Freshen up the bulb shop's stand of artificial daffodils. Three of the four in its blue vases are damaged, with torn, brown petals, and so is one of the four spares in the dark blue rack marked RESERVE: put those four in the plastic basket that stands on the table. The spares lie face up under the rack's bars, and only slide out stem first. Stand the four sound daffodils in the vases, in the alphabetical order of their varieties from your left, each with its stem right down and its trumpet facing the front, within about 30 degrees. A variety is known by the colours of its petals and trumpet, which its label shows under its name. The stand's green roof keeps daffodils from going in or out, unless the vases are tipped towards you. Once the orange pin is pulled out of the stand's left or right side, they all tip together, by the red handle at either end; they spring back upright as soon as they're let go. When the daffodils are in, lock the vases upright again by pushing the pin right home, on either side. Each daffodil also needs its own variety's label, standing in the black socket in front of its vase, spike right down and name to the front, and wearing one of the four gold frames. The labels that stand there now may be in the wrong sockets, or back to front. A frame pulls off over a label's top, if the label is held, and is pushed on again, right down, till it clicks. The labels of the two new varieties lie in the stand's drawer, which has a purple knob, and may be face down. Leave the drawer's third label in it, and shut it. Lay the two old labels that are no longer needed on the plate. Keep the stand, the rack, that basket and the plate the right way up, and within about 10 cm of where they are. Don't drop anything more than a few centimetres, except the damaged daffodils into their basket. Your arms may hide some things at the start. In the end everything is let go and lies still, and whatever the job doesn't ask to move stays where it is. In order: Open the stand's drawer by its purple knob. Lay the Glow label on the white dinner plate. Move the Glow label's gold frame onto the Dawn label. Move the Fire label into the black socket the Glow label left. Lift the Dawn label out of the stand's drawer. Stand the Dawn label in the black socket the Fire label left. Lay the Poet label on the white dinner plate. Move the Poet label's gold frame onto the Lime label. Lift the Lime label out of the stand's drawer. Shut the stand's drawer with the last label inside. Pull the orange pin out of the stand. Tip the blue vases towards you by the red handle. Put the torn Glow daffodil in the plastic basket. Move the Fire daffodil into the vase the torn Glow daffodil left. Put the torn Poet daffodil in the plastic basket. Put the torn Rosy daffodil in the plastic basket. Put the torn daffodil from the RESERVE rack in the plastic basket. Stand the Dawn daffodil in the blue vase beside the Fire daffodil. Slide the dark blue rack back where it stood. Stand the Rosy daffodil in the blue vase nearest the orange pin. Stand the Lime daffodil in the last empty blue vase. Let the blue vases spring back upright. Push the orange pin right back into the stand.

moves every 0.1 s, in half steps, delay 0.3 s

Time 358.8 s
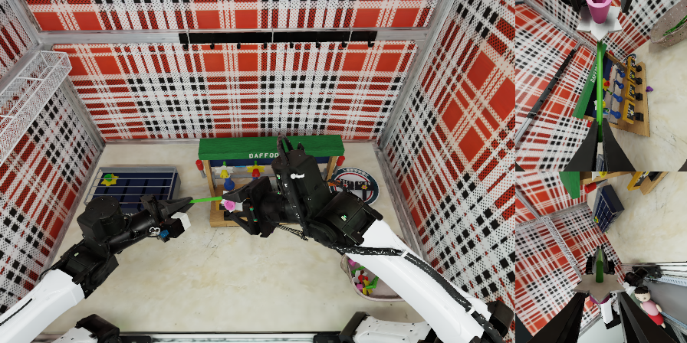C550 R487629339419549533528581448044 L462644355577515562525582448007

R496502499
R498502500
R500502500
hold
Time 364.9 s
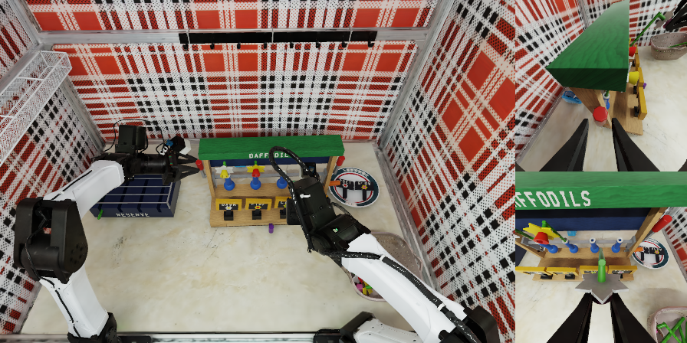C550 R532662367498561579600500502023 L457666400585543531525519405034

L510504498
L510506498
L510504498
L510506498
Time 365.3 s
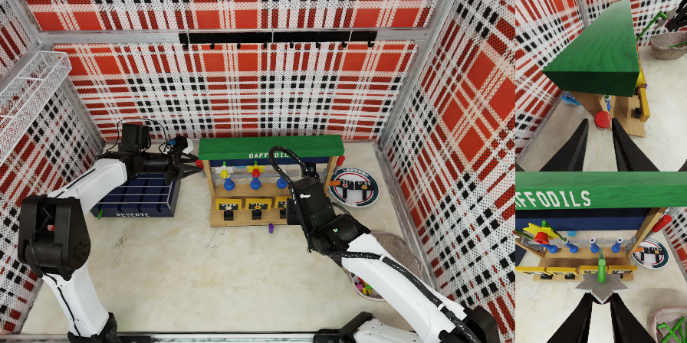C550 R532662367498561579600500502023 L458666401585543531525519405034

L506506501
L500504502
L498502502
hold
hold
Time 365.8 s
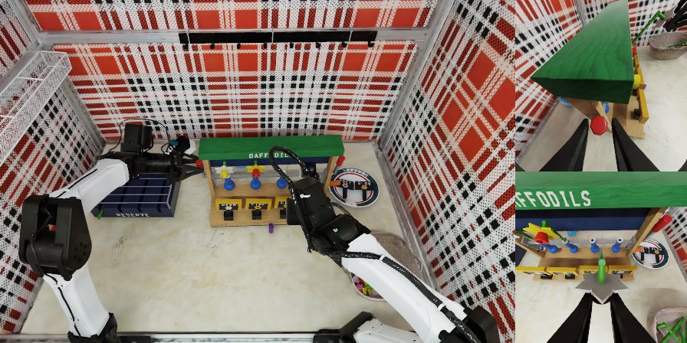C550 R532662367498561579600500502023 L460666401585543530524519405034

hold
L498500500502500500466
L500500500502500500466
L500500500500500500482
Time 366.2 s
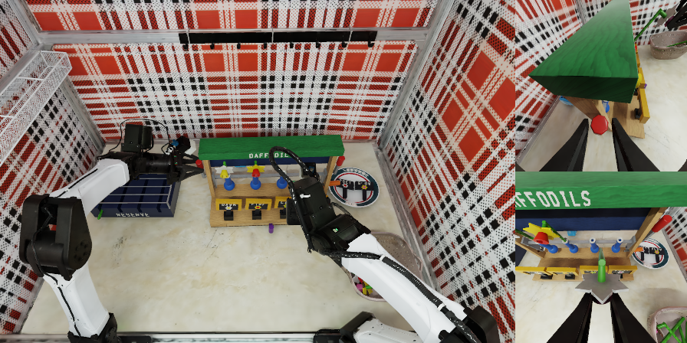C550 R532662367498561579600500502023 L460666401585543530524519405034

L500500500500500498482
L500500500500500498482
hold
hold
